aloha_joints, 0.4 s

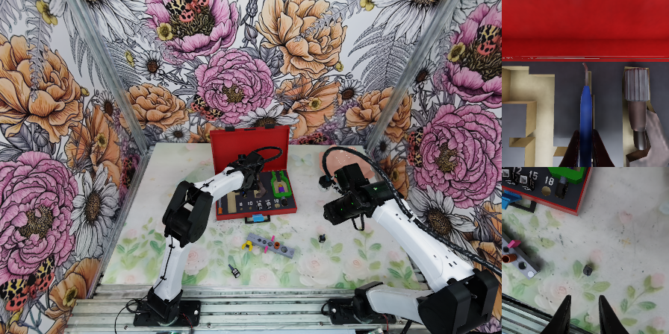R joints 18 72 66 -64 -2 -7, 252 -220 182, 31 14 -94, 41 -91 0, 28. L joints -32 126 98 -39 -17 -35, 458 72 66, 48 5 -87, 9 -100 -1, 11. Camera -137 54 881, 65 -1 -76, -1 -100 1
[-0.562, 2.193, 1.706, -0.680, -0.303, -0.606, 0.12, 0.308, 1.251, 1.145, -1.124, -0.043, -0.120, 0.30]

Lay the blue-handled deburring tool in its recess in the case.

[-0.568, 2.192, 1.688, -0.666, -0.303, -0.611, 0.00, 0.308, 1.245, 1.150, -1.128, -0.042, -0.120, 0.30]
